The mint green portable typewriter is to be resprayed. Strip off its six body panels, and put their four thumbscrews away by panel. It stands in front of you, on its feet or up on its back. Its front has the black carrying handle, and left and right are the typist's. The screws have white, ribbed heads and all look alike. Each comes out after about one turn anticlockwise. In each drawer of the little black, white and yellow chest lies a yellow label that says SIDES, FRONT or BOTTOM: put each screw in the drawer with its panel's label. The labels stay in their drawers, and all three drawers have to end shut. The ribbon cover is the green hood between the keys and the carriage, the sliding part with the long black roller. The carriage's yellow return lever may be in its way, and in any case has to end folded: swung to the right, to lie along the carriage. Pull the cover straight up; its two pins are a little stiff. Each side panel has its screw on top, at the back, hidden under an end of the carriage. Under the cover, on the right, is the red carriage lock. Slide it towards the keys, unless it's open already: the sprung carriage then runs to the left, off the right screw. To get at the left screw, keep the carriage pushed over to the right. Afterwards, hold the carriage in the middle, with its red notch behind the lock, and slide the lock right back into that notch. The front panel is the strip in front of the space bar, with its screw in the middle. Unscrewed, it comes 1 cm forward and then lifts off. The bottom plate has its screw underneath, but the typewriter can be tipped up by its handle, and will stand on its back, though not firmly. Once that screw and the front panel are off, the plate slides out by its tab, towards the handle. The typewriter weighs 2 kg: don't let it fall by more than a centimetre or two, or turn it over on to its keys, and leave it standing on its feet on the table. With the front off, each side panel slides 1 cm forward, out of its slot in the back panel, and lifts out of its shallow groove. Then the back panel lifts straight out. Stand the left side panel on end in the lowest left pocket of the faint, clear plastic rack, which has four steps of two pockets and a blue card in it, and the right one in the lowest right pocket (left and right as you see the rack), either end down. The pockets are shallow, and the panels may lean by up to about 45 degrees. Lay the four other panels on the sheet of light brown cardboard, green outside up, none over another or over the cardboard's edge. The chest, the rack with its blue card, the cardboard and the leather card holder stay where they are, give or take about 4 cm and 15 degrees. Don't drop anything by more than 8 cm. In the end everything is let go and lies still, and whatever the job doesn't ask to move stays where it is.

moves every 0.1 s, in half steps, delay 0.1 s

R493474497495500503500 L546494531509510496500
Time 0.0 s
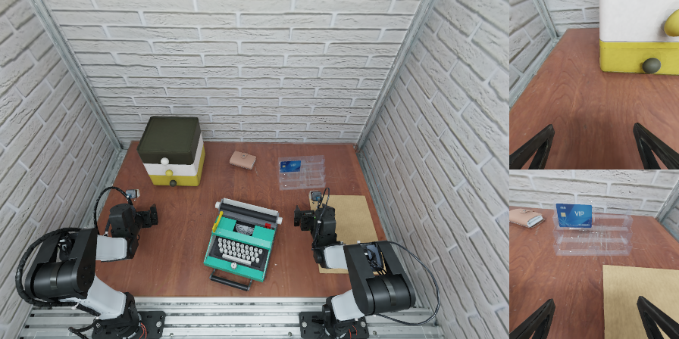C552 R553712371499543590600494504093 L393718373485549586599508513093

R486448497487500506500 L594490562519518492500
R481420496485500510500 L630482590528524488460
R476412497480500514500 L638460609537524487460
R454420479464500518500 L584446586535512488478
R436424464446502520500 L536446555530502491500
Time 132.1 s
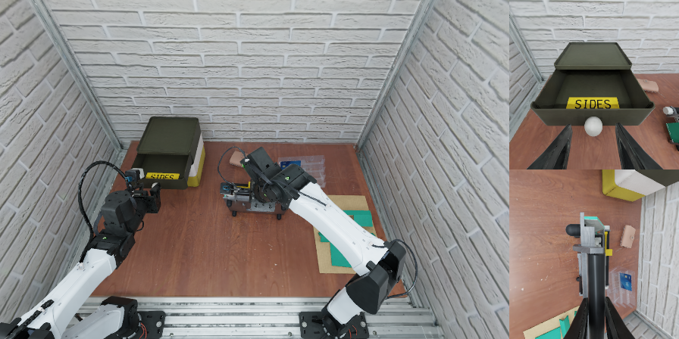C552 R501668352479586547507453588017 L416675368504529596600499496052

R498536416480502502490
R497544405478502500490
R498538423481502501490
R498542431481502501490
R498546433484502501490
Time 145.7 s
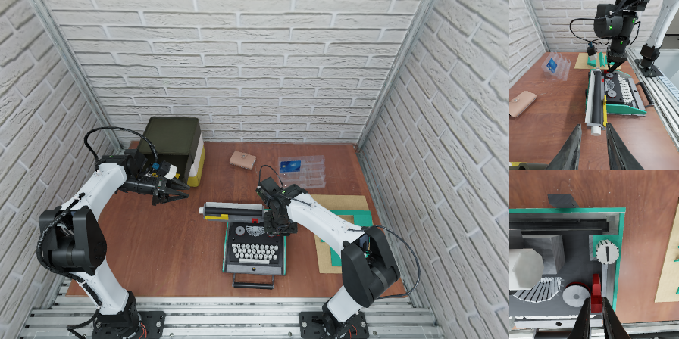C552 R521708341501599510600499495012 L448674360594533501501500400031

R502498499500500500519
R502498499500500500519
R501498502500500500513
R503500508
R504500509
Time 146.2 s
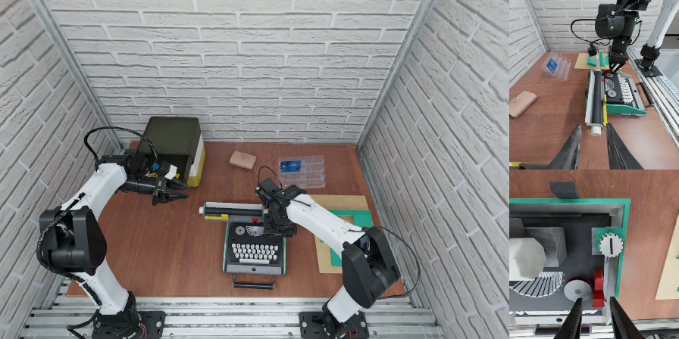C552 R521707340501600509600500496030 L448674360594533501501500400031

R502500510
R500462507516504509500
R499424506528506519500
R501424516526536521500
R505446525514564520500
R507486539496590515500
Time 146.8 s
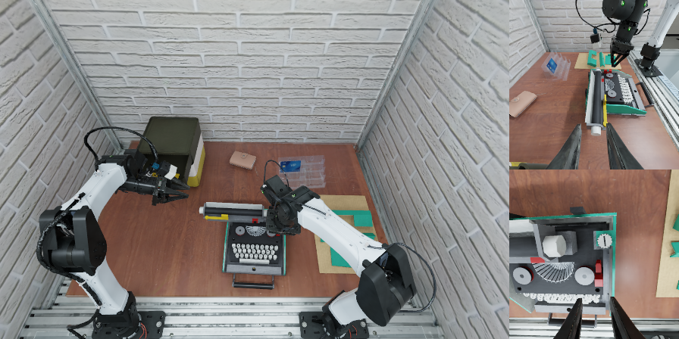C552 R521697340493598520599510489030 L448674360594533501501500400031

R509504548487606516500
R509506548485614517500
R507502546486618519500
R506500544486620519500
R506502544485622520500
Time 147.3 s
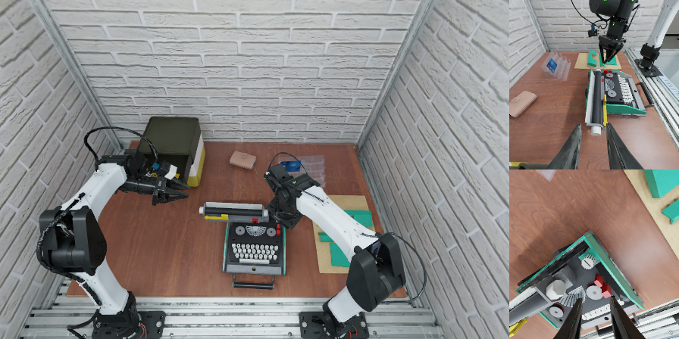C552 R523696349495598518571516432030 L448674360594533501501500400031

R508504543482622520500
R507504541482622520500
R504506527485588513500
R501506512490554507500
R500508500492526503500
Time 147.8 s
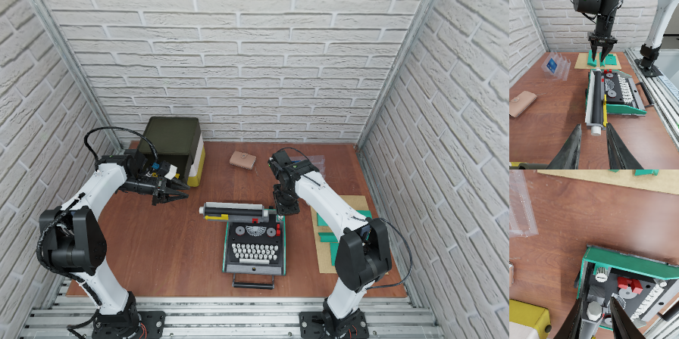C552 R524696357494599514512515402030 L448674360594533501501500400031

R500506500496514501500
R500506500494508499500
R501506502
R501506502
R501506502
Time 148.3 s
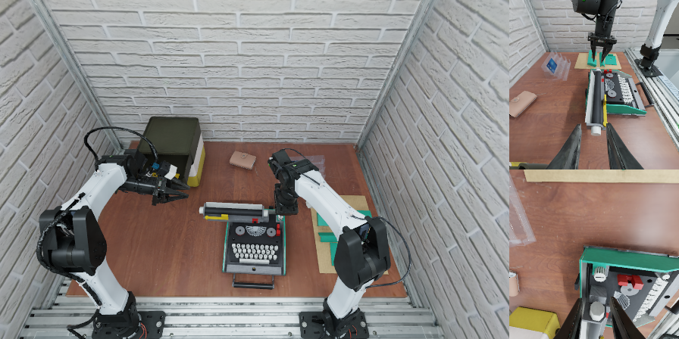C552 R524696356494599513503513401030 L448674360594533501501500400031

hold
hold
hold
hold
R500518500496498498500
R501532497489498495500
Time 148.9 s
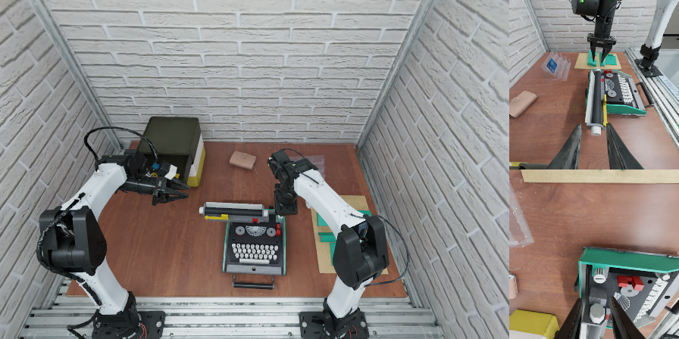C552 R524697357495599511502512401030 L448674360594533501501500400031

R501542497487498495500
R501540497488498494500
R502532496491498497500
R502524496493498497500
R502522496493498497500
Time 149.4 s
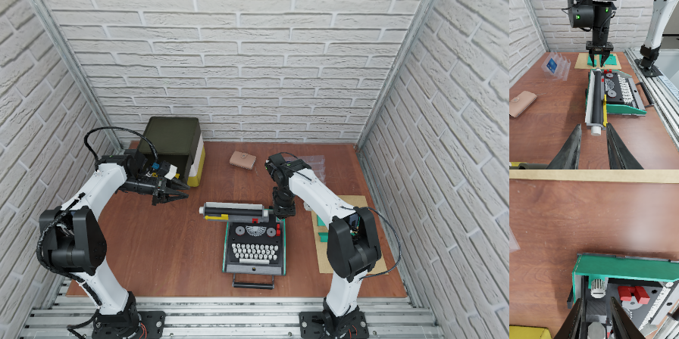C552 R524703357498600504502504400030 L448674360594533501501500400031

R501524494492498496500
R499522496493498497500
R499520496495498496500
R499516496
R501512497
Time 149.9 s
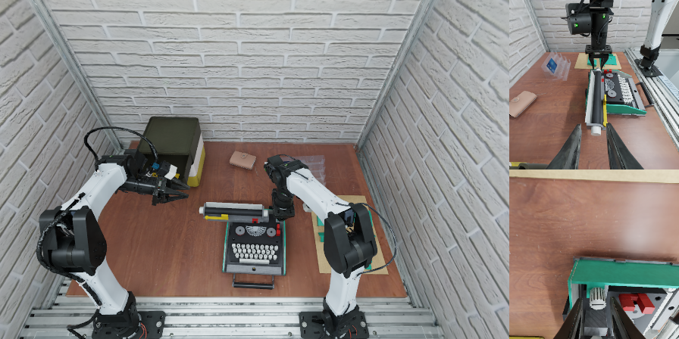C552 R524706356499600501502501400030 L448674360594533501501500400031

R502510496
R502510496
R501510497
R502510496
R502510496
R502510496
R503506498
R502504499
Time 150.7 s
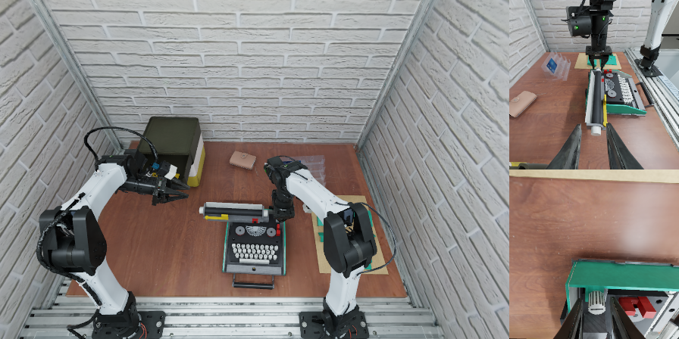C552 R525707356500600500502500400030 L448674360594533501501500400031

hold
hold
hold
hold
R501498502499500498478
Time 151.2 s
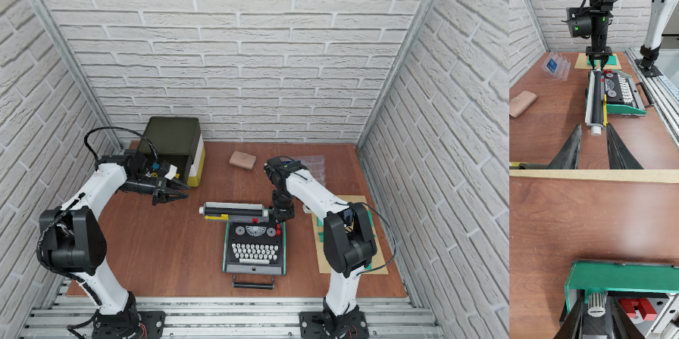C552 R525708356500600500502500400030 L448674360594533501501500400031

R500500500497498499478
R500498500497500499489
R500498500497500499492
R500498500498500501492
R500498500500500500492
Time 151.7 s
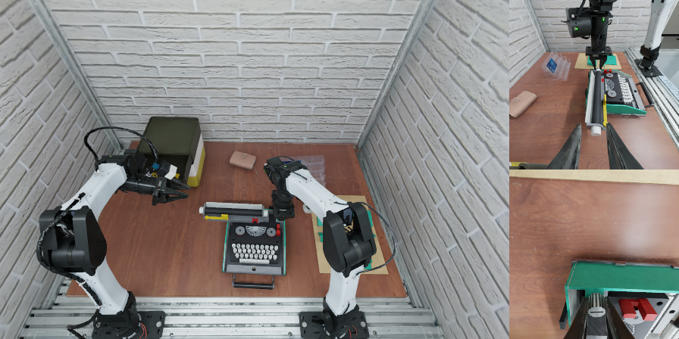C552 R525708356500600500503500400017 L448674360594533501501500400031

R500498500500454500490
R499498498500410500490
R500498500498372501490
R500498500498354501490
R500498500498344501490
